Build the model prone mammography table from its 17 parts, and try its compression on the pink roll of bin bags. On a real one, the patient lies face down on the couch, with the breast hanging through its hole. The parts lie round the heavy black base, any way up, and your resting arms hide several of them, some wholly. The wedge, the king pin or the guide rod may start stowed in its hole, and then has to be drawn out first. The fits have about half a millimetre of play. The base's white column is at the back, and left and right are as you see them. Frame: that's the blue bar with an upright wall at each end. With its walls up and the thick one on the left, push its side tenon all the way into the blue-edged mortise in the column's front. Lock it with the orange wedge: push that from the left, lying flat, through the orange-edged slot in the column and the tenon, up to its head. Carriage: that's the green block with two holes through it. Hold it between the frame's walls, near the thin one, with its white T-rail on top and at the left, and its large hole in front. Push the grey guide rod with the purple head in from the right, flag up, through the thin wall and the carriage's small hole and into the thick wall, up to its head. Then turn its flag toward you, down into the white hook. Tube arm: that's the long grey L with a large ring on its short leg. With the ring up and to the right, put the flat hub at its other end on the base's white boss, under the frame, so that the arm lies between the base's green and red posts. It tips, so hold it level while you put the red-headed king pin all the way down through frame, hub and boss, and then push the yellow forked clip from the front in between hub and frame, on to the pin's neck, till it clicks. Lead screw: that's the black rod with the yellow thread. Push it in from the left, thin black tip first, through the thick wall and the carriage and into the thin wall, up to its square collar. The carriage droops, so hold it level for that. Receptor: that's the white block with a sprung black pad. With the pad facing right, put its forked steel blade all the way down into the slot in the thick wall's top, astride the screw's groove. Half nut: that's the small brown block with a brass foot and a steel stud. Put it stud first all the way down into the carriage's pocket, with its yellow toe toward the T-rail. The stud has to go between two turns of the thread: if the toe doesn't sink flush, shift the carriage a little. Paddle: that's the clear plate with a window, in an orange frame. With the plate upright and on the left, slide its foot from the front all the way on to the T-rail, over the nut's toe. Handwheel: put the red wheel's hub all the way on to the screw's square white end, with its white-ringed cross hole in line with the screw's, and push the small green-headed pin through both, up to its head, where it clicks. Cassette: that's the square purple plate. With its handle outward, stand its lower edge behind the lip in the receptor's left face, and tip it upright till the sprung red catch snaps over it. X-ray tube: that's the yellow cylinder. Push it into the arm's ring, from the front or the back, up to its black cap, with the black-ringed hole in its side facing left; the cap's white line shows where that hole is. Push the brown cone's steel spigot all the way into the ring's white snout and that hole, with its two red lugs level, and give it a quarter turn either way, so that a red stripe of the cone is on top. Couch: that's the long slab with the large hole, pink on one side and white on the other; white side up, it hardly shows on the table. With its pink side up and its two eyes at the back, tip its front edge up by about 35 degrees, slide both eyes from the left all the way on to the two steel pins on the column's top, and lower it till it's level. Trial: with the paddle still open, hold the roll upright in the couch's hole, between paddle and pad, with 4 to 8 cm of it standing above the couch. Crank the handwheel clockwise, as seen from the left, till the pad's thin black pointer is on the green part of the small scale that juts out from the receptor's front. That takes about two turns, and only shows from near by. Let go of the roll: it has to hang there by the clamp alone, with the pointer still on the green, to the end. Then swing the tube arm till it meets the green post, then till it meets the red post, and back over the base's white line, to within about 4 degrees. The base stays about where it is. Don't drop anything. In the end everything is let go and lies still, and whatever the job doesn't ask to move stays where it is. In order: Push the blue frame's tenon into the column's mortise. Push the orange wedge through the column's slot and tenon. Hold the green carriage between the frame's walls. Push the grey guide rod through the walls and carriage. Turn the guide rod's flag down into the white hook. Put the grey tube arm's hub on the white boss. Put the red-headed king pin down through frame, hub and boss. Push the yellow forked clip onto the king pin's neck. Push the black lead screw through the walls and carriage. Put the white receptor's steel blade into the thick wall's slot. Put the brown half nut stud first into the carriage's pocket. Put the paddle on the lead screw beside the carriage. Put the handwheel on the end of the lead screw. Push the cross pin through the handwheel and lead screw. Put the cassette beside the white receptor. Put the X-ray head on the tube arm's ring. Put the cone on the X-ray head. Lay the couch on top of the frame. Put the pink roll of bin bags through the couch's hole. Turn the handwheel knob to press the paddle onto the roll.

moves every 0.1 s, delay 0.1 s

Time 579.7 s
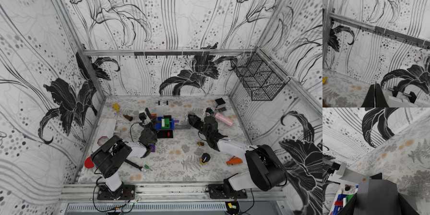C549 R549679389464533587571570503057 L477652384481476595595472512000

L513524508490504511500
L510522507491503509500
L507518506492502508500
L505513504495501505500
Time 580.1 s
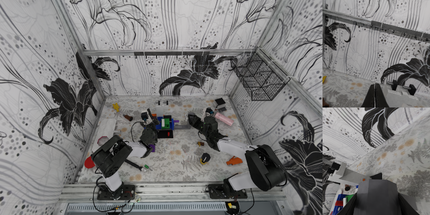C549 R549679389464533587571570502056 L480656386486480597597479510000

L502508502497500503500
L501504501
hold
L498497500
